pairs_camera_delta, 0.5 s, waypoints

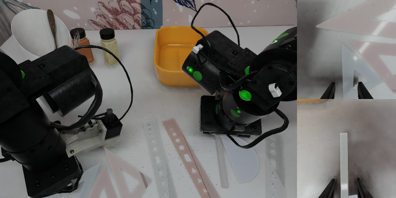R 152 54 426, 8 32 94, 99 8 -11, 35. L -142 137 344, 5 68 73, 54 60 -60, 33. Camera 360, -3 -70 -71

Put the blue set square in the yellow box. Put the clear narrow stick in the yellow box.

R: position x=+0 y=+9 z=+2 rotation rx=-1.4 ry=-0.2 rz=-0.5 grip=-1 | L: position x=-3 y=+10 z=+4 rotation rx=-2.0 ry=-1.6 rz=+1.6 grip=-1
